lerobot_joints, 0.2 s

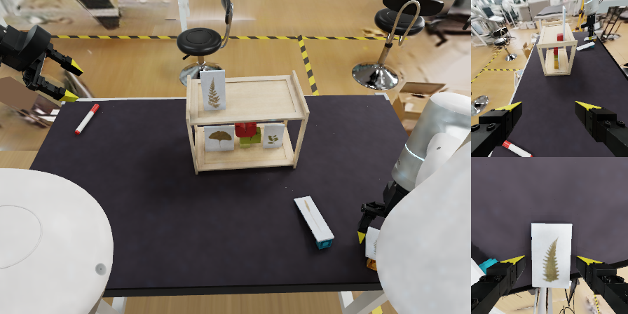R joints -137 49 -62 133 -10 82 80, 440 -337 29, -30 15 -94, -39 -92 -2, 86. L joints 114 83 30 94 21 33 23, 769 417 273, 19 -56 -81, -98 -13 -14, 86. Camera 136 27 740, 64 -1 -77, -2 -100 0
{"right_j1.pos": -136.5, "right_j2.pos": 49.5, "right_j3.pos": -61.8, "right_j4.pos": 133.3, "right_j5.pos": -10.1, "right_j6.pos": 81.5, "right_j7.pos": 80.0, "right_grip.pos": 99, "left_j1.pos": 114.0, "left_j2.pos": 82.6, "left_j3.pos": 29.6, "left_j4.pos": 93.6, "left_j5.pos": 21.1, "left_j6.pos": 33.1, "left_j7.pos": 22.9, "left_grip.pos": 99}

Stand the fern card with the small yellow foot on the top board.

{"right_j1.pos": -135.1, "right_j2.pos": 48.7, "right_j3.pos": -62.9, "right_j4.pos": 132.4, "right_j5.pos": -10.6, "right_j6.pos": 82.1, "right_j7.pos": 80.4, "right_grip.pos": 95, "left_j1.pos": 114.0, "left_j2.pos": 82.6, "left_j3.pos": 29.6, "left_j4.pos": 93.6, "left_j5.pos": 21.1, "left_j6.pos": 33.1, "left_j7.pos": 22.9, "left_grip.pos": 100}
